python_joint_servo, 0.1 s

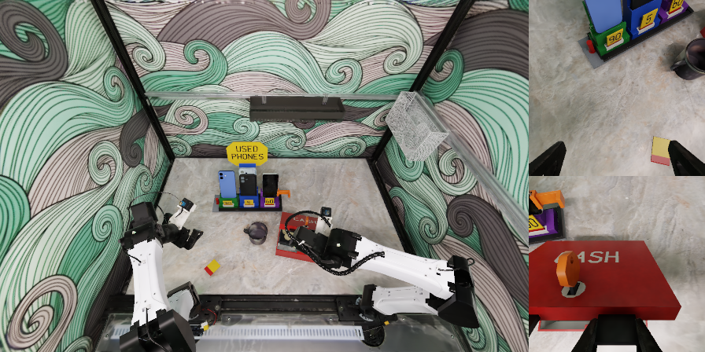R joints 65 74 60 -64 38 71, 197 -132 180, 64 -12 -76, -19 -98 0, 32. L joints 28 56 49 -59 33 50, 227 321 177, 55 -32 -77, -50 -87 0, 93. Camera -120 60 894, 64 0 -77, 0 -100 1
right.servo_j([1.128, 1.289, 1.045, -1.123, 0.670, 1.243])
right.gripper.move(0.032)
left.servo_j([0.485, 0.972, 0.849, -1.030, 0.571, 0.881])
left.gripper.move(0.093)

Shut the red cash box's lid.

right.servo_j([1.258, 1.314, 0.923, -1.053, 0.743, 1.446])
right.gripper.move(0.029)
